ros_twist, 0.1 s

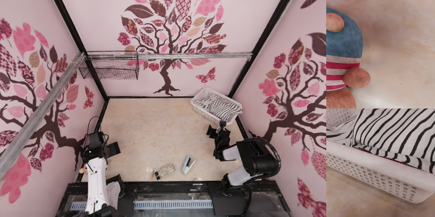R 367 -332 91, 93 -24 -29, -25 -97 -2, 93. L 186 374 131, 40 15 -90, 39 -92 2, 93. Camera -116 58 897, 63 -1 -77, -1 -100 0

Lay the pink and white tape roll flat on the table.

right_twist: {linear: {x: 0.000, y: 0.000, z: 0.000}, angular: {x: 0.00, y: 0.00, z: 0.00}}
right_gripper: {position: 0.093}
left_twist: {linear: {x: -0.166, y: 0.053, z: 0.025}, angular: {x: -0.28, y: 0.36, z: 0.90}}
left_gripper: {position: 0.093}
